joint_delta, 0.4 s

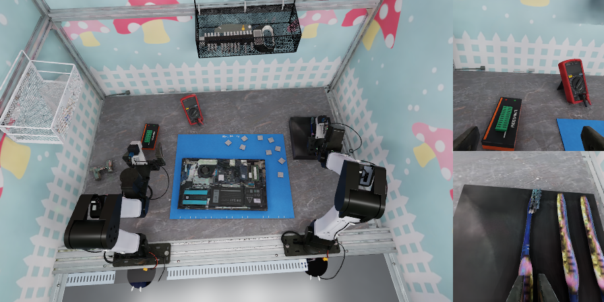R joints -16 97 44 12 -7 -13, 419 -401 56, 75 -9 -65, -4 -99 10, 15. L joints -3 88 12 74 1 -4, 368 284 138, 100 -7 -5, -7 -99 8, 94. Camera -95 10 948, 47 -3 -88, -6 -100 0

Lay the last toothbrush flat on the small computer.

R500493498505505504485
